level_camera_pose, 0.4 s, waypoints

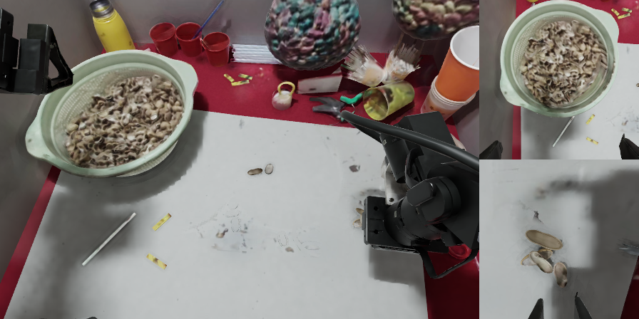R 201 509 140, 3 99 12, 99 -1 -13, 23. L -247 255 250, 4 89 46, 100 1 -10, 92. Camera 551, -4 88 48, 100 4 0
R550627285503599512599499487023 L438564312504589546600501490092

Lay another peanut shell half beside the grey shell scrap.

R551635285501599515600499497023
